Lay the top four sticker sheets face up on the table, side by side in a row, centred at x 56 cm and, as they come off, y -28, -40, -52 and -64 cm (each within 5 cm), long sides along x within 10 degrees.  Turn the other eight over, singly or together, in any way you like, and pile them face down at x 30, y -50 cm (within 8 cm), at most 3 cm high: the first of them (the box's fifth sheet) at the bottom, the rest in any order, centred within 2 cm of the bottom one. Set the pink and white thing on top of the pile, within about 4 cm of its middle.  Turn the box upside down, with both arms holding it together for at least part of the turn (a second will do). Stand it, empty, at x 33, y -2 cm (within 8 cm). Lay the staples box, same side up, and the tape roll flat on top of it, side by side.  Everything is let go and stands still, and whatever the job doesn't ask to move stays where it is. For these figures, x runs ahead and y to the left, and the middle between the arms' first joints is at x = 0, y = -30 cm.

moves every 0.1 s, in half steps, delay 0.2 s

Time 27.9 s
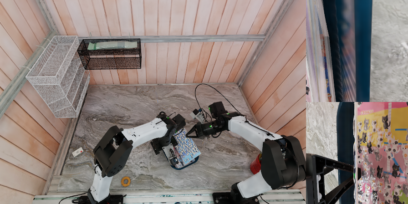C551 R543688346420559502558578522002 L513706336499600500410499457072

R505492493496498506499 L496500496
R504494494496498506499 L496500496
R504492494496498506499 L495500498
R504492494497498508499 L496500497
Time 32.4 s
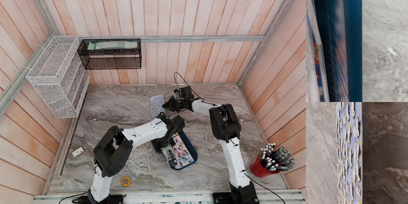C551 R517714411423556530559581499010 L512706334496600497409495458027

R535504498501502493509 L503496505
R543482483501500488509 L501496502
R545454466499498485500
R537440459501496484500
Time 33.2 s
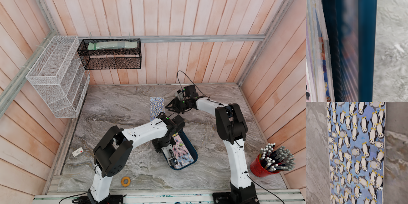C551 R524709404426562525564577499030 L512706335497600499410497457027

R528452452510496479500
R533464441510492475500
R538462425510490470500
R529466447511494477500
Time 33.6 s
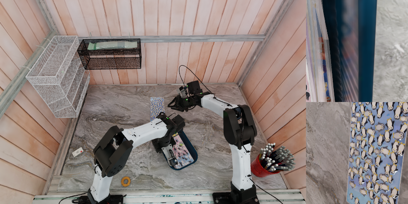C551 R527698398428565525568573505030 L512706335497600499410497457027

R528472441512492476500
R529488429513490473500
R533500410511486468500
R525496434512490474500
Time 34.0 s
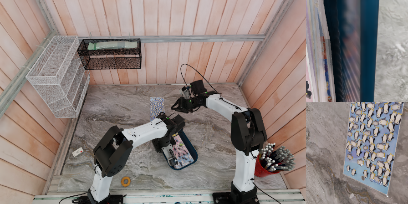C551 R531693389433570523573567511030 L513706336497600499410497457027

R525490438513490473500
R531494433513490473500
R539498413511488468500
R531498433509490473500
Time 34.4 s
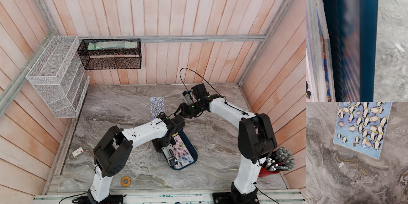C551 R534692378438576521579559518030 L512706335497600499410497457027

R531496433512490474500
R534502429512490471500
R537506414511488470500
R536512412514488470500
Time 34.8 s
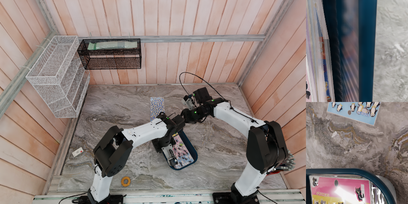C551 R538690367444581519582551526030 L512706335497600499410497457027

R535522418515488472500
R532528435512492476500
R522538455512496480500
R513540469512498485500
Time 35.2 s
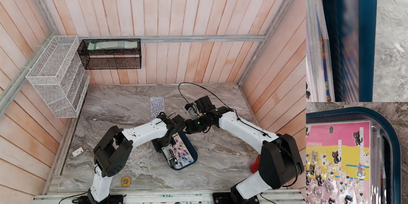C551 R541691353451585518585541534030 L512706335497600499410497457027

R509534482512500487500
R502528495512502492500
R498522505513504495500
R497526504512504496500
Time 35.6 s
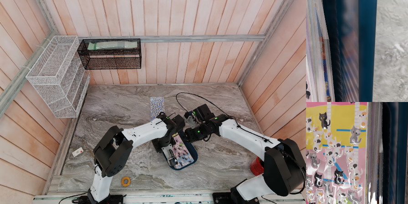C551 R542697346455588516585536537030 L512706335497600499410497457027

R500520504509504495500
R502518504507506496500
R504520503506506495500
R504528496504506494500
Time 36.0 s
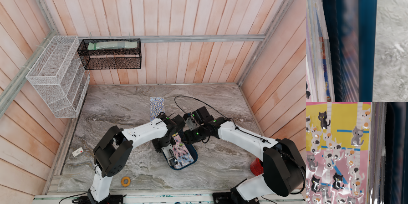C551 R541699346455587518585536539030 L512706335497600499410497457027

R505530493501504493500
R506532495500506491500
R507528496500506491500
R507526496501506493500
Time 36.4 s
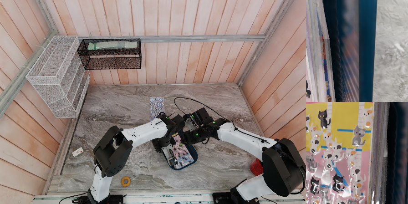C551 R541701345454587518584536540030 L512706335497600499410497457027

R508522498503506492500
R508520498503506492500
R509518500503506492500
R509518500503506492500
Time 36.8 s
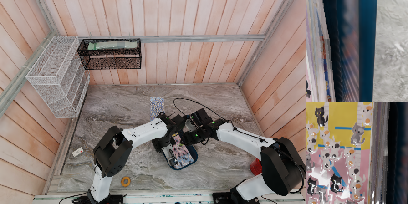C551 R541702345455588517585536539030 L512706335497600499410497457027

R509516500502506495500
R505508502
R503504501
hold
